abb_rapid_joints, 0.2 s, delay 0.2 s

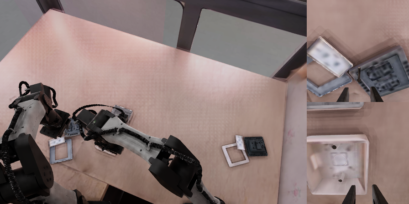R joints 58 127 105 -69 0 78, 224 132 51, -1 -1 -100, -33 -94 1, 22. L joints 21 100 68 -58 1 -50, 284 341 54, -1 -1 -100, 95 -31 0, 27. Camera 21 -5 839, 46 -1 -89, 2 -100 2
T_ROB_R: MoveAbsJ [57.9,126.9,105.4,-69.2,-0.1,77.6], vmax, fine, tool0;
T_ROB_R: g_MoveTo 22.1;
T_ROB_L: MoveAbsJ [21.4,100.4,68.3,-58.4,0.6,-50.0], vmax, fine, tool0;
T_ROB_L: g_MoveTo 27.4;

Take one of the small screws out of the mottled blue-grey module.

T_ROB_R: MoveAbsJ [49.9,109.4,91.0,-72.4,2.9,45.7], vmax, fine, tool0;
T_ROB_R: g_MoveTo 22.9;
T_ROB_L: MoveAbsJ [21.3,102.9,65.7,-53.6,-0.2,-48.4], vmax, fine, tool0;
T_ROB_L: g_MoveTo 28.1;
